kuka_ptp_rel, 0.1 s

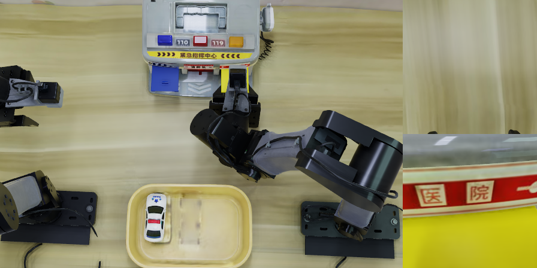R joints 64 103 34 24 55 39, 270 -66 40, 91 -1 -42, 0 -100 2, 42. L joints 21 74 60 -84 21 113, 173 319 137, -1 -38 -93, -100 0 1, 55. Camera -87 -10 1053, 24 1 -97, 4 -100 0

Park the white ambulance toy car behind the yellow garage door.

R: PTP_REL {A1 -0.50, A2 0.41, A3 0.37, A4 0.00, A5 -0.19, A6 -0.09}
R: GRIP(0.0)
L: GRIP(55.1)
